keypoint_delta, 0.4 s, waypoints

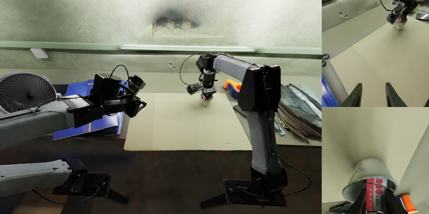R 274 508 553, 22 96 15, -5 -14 99, 31. L -87 392 376, 55 56 63, 73 5 -68, 39. Camera 582, 0 75 67, 100 0 0

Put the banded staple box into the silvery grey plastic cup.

R498507495499498506500503486 L500500500503500497497500503
